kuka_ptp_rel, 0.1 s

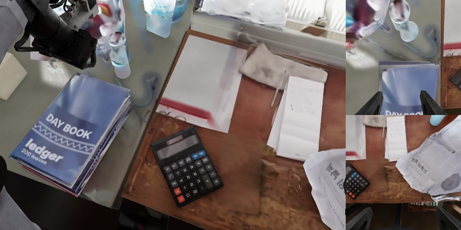R joints -14 77 99 -84 -6 -12, 278 -275 297, 47 0 -88, 0 -100 -1, 92. L joints 12 107 109 -76 5 14, 400 299 188, 27 -3 -96, -6 -100 1, 54. Camera 112 -23 697, 40 15 -90, 34 -94 0

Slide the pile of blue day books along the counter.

L: PTP_REL {A1 -0.02, A2 3.33, A3 -0.36, A4 2.29, A5 -0.12, A6 0.29}
L: GRIP(54.5)
